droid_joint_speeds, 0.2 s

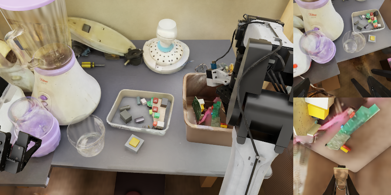R joints -18 123 100 -79 3 -44, 342 -260 75, -22 3 -98, 43 -89 -12, 16. L joints 50 63 60 -72 38 65, 208 227 215, 60 -24 -76, -36 -93 2, 94. Camera -57 -20 665, 62 -2 -78, -3 -100 0

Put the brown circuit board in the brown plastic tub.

[-0.01, 0.04, -0.12, 0.15, 0.01, -0.02, 0.87, 0.00, 0.00, 0.00, 0.00, 0.00, 0.00, 0.00]
